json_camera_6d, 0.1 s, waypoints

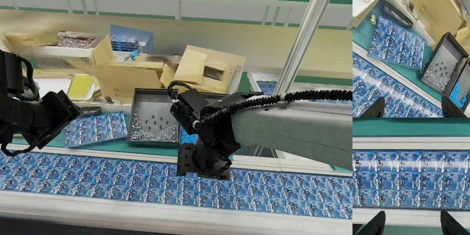R 57 136 519, -6 55 83, 99 10 1, 69. L -260 7 501, 8 5 100, 76 -65 -3, 70. Camera 527, 4 -75 -66
{"right": {"position": [0.057, 0.136, 0.519], "rotation": [0.081, -0.827, 0.557, 0.995, 0.101, 0.006], "gripper": 0.069}, "left": {"position": [-0.260, 0.007, 0.501], "rotation": [-0.645, -0.760, 0.084, 0.760, -0.649, -0.028], "gripper": 0.070}}

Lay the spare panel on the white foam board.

{"right": {"position": [0.058, 0.138, 0.519], "rotation": [0.081, -0.819, 0.568, 0.995, 0.099, -0.001], "gripper": 0.070}, "left": {"position": [-0.260, -0.006, 0.516], "rotation": [-0.761, -0.648, -0.032, 0.646, -0.752, -0.132], "gripper": 0.064}}
